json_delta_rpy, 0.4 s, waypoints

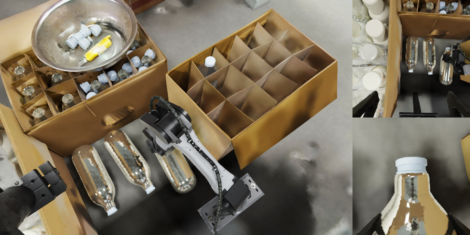R 387 -128 65, 43 -14 -89, -12 -99 10, 84. L 274 215 626, 48 -1 -87, 2 -100 2, 93. Camera 58 6 1127, 33 -22 -92, -56 -83 0

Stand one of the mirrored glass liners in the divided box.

{"right": {"position": {"x": 8.2, "y": 2.8, "z": 0.2}, "rotation": {"roll": 6.5, "pitch": 10.6, "yaw": 1.5}, "grip": 0.90}}
